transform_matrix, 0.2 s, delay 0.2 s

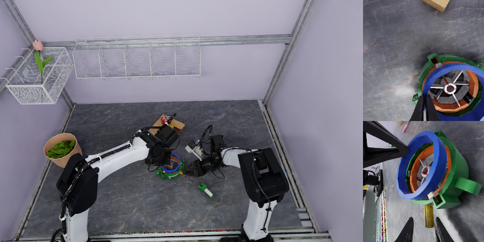R 289 -85 45, -6 86 -50, 58 -38 -72, 29. L 328 27 74, 28 -1 -96, -7 -100 -1, 5. Camera -106 -60 888, 63 -1 -78, -2 -100 -1
right matrix: 0.809 0.585 -0.057 0.289 0.334 -0.377 0.864 -0.085 0.484 -0.718 -0.501 0.045; gripper: 0.029
left matrix: 0.958 -0.072 0.276 0.328 -0.073 -0.997 -0.009 0.027 0.276 -0.011 -0.961 0.074; gripper: 0.005

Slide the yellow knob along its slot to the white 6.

right matrix: 0.822 0.565 -0.070 0.287 0.340 -0.390 0.856 -0.081 0.456 -0.727 -0.513 0.033; gripper: 0.030
left matrix: 0.958 -0.072 0.278 0.328 -0.072 -0.997 -0.010 0.027 0.278 -0.010 -0.960 0.074; gripper: 0.000
